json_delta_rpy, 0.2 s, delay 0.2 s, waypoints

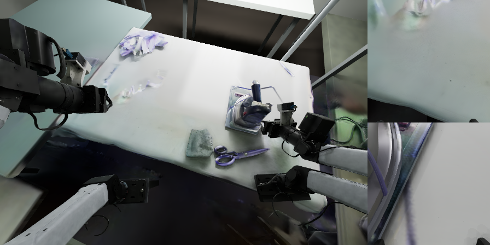R 262 -343 13, 74 4 -68, 5 -100 -1, 78. L 258 329 214, 41 0 -91, 1 -100 0, 70. Camera 38 78 562, 39 -3 -92, -4 -100 2

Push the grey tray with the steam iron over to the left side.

{"right": {"position": {"x": -13.1, "y": 38.6, "z": -5.3}, "rotation": {"roll": 3.7, "pitch": 1.4, "yaw": 4.4}, "grip": 0.84}, "left": {"position": {"x": 0.4, "y": -0.5, "z": 0.5}, "rotation": {"roll": 0.3, "pitch": 0.1, "yaw": -0.7}}}
